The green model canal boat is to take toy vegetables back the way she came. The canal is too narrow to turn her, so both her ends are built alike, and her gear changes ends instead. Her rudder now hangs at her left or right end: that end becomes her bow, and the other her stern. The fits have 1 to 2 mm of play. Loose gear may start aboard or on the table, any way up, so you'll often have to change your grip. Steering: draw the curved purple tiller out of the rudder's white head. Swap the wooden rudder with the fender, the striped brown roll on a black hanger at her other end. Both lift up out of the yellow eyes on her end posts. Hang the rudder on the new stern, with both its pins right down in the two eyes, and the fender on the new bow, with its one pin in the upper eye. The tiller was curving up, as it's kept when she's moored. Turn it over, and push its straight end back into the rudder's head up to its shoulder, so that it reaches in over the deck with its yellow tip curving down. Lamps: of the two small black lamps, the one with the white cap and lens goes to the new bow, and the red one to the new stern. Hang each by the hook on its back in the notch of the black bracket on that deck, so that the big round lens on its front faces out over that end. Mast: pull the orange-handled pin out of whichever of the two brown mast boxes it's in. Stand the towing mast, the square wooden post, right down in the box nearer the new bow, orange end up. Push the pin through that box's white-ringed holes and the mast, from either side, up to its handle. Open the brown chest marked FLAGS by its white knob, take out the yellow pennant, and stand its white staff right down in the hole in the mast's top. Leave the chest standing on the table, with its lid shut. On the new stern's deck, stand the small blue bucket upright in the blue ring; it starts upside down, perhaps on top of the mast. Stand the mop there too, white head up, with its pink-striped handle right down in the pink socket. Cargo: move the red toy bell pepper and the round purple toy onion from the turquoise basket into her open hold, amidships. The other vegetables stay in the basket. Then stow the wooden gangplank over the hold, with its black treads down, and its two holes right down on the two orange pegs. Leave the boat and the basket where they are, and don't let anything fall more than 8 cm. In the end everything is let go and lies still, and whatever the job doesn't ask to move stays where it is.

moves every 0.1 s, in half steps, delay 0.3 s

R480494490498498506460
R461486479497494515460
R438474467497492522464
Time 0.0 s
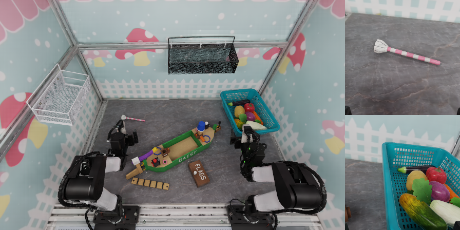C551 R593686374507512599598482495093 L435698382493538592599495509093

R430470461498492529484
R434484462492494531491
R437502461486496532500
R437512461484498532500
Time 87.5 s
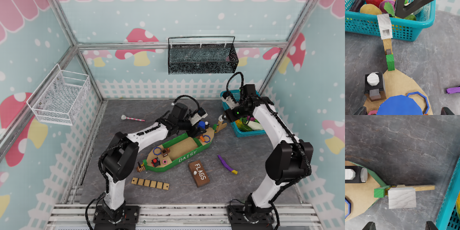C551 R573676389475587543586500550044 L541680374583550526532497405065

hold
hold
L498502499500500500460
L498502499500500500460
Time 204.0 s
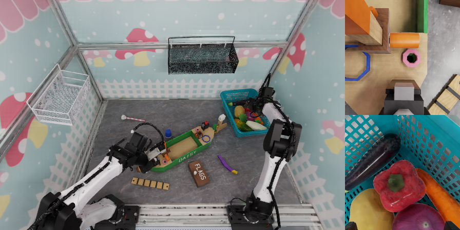C551 R627699423516577562584522451077 L479696332543587524550500414027

L500506500
L501510503
L501516503
L502522501
L502522501
L500528500
L499530502
L499528502
L499524502
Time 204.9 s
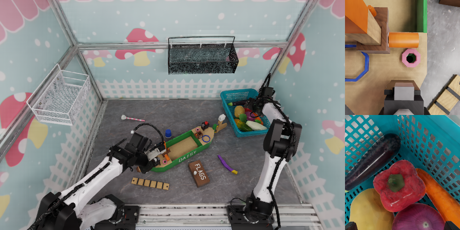C551 R627699423516577562584522451077 L479697332543587524550499414027

L500520500
L500520500
L500520500
L498520499
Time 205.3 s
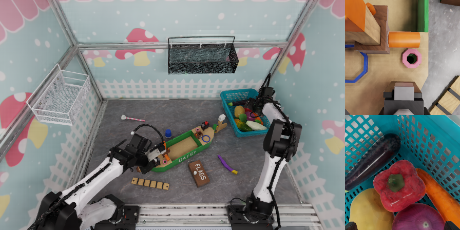C551 R627699423516577562584522451077 L479698332543587525550500414027

L500516500
L500510500
L498508499
L498508499
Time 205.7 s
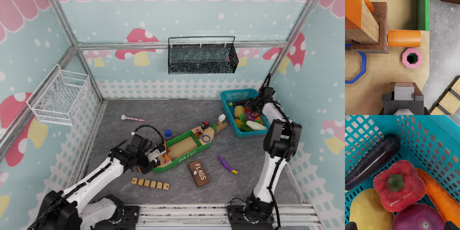C551 R627699423516577562584522451077 L480699332543587525550499414027

L498508499
L498508499
L498508499
L498508499
L498508499
L498508499
L498508499
R501518513 L498506499500500500516
R502534523 L500504500500500500516
R505552539 L500504500500500500514
R510556554
R512534558507500497500 L499494502
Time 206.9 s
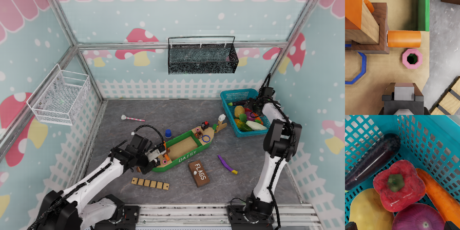C551 R627701423515578561584522451077 L479700332543587524550499414041

R513514554509500497500 L500494500
R508512543508500498500 L493480496
R507522538 L487468491
R504512531 L482458488
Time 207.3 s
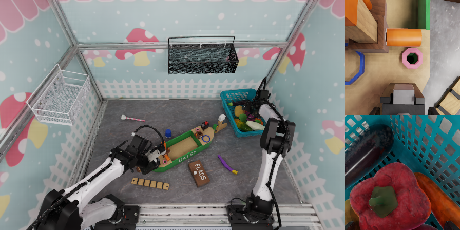C551 R629710429516579559584521450077 L479700332543587524550499414042

R502510523 L483452489
R500510514 L484458487
R498510513 L485468486
R498508513 L487474484
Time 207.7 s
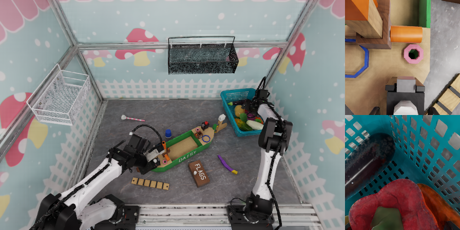C551 R630712433517578561584521450077 L478696332544586526552499414042

R498510513 L488474485
R498510511 L490474489
R495510504 L490472489
R494508501 L490472489
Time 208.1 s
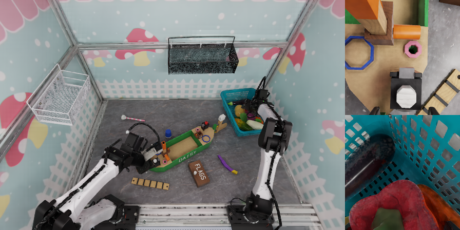C551 R631712433517577561584521450077 L476694330543586525552499414042

R494508498 L492476490
R494508498 L495482492
R494508498 L497486493
R495508497 L496486495
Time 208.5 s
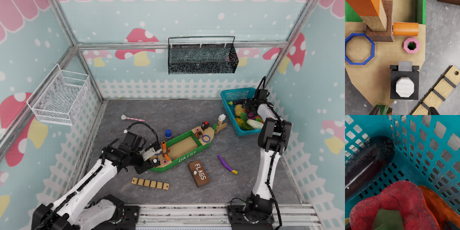C551 R631712435517576562584521451077 L475691330543587525551499414042

R495508497 L498486496
R495508497 L498486496
R497508498 L499486497
R497508498 L499492497
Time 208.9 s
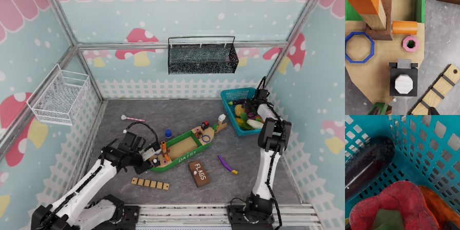C551 R631712435517576562584521451077 L475691329543587524551499414042

R497508498
R497506498
R497506498
R497506498
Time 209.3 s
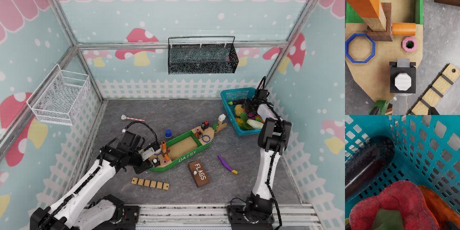C551 R631712435517576562584521450077 L475689329544587525550499414042

R497506498
R497506498
R498506496497500501495
R498506496497500501495
R498506496497500501491
R496506495497500501491
R496506495497500501491
